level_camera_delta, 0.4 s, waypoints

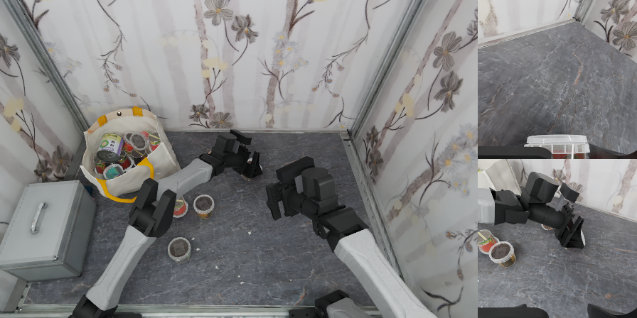R 130 691 406, -42 55 72, 87 1 49, 74. L 71 869 644, 76 48 43, 61 -31 -73, 74. Camera 895, 1 78 62, 100 -2 0

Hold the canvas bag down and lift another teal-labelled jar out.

R481497513495502507499 L449418495493487498500
